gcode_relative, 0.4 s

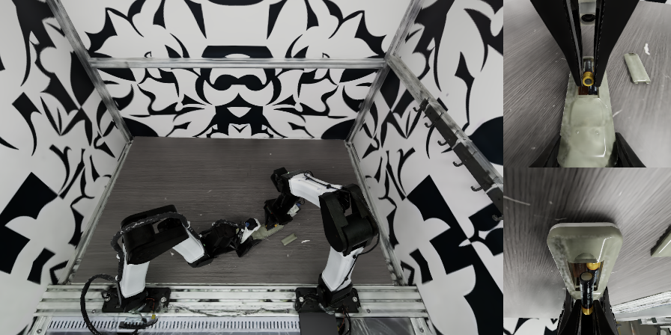R 245 -125 50, -23 38 -89, -87 -49 2, 9. L 217 -74 12, 43 -77 -48, -88 -48 0, 50. Camera -135 -49 871, 62 -1 -78, 0 -100 1

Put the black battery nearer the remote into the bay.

T1 G91 G1 X-0.5 Y0.3 Z0.3 A-0.3 B0.0 C0.2 S4.5
T2 G91 G1 X0.0 Y0.0 Z0.0 A0.0 B0.0 C0.0 S38.3
